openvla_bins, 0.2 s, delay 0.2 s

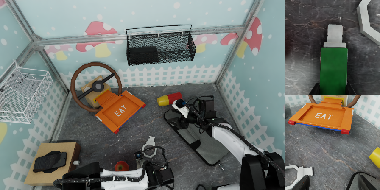R 152 107 788, -80 -2 60, 45 -69 56, 61. L 6 398 768, -11 29 95, 93 -30 19, 30. Camera 861, -3 -64 -77

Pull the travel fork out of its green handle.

125 125 125 118 122 141 166 123 123 109 127 122 132 0
